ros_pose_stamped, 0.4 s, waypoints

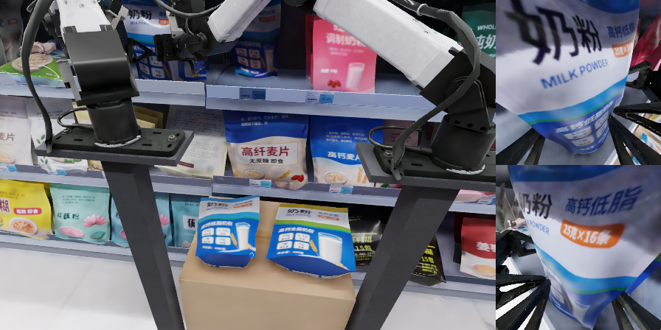R 447 316 114, 75 62 -24, 63 -78 -4, 79. L 444 410 109, 78 -59 -23, -59 -80 5, 80. Camera -362 3 282, 83 9 -56, 12 -99 1
right_pose: {position: {x: 0.4473, y: 0.3156, z: 0.1136}, orientation: {x: -0.746, y: -0.248, z: -0.577, w: 0.221}}
right_gripper: {position: 0.0794}
left_pose: {position: {x: 0.4435, y: 0.4100, z: 0.1085}, orientation: {x: 0.749, y: -0.232, z: 0.584, w: 0.211}}
left_gripper: {position: 0.0802}

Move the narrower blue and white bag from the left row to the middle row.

right_pose: {position: {x: 0.4506, y: 0.3135, z: 0.1115}, orientation: {x: -0.743, y: -0.260, z: -0.576, w: 0.221}}
right_gripper: {position: 0.0786}
left_pose: {position: {x: 0.4472, y: 0.4130, z: 0.1041}, orientation: {x: 0.755, y: -0.224, z: 0.580, w: 0.210}}
left_gripper: {position: 0.0795}
